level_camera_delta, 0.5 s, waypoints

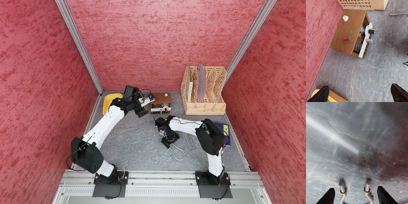R 136 867 324, 15 98 -16, 76 -1 65, 63. L -51 638 494, 42 73 54, 41 38 -83, 92. Camera 891, 1 77 63, 100 -1 0

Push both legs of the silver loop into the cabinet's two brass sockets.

R503516497500500500496 L500500500500499500501
